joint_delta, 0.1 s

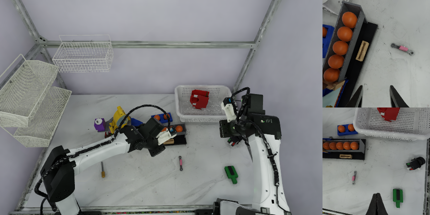R joints -9 72 88 -76 -13 -13, 279 -310 287, 51 15 -85, 16 -98 -7, 0. L joints -52 103 84 -39 0 15, 282 -56 142, 32 -42 -85, -90 -42 -13, 38. Camera -120 -41 891, 65 -2 -76, -2 -100 1

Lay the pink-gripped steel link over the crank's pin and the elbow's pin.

R460452442512539509500 L496541522501566558501
